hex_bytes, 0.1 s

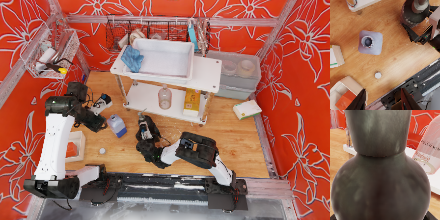R -96 854 447, -15 17 97, 96 -19 18, 75. L -282 680 376, 20 94 26, 80 -1 -59, 48. Camera 932, 0 84 55, 100 0 0

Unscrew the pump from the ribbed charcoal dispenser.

78F8457267F7810824A4D8498B98247EA7D684F7C4
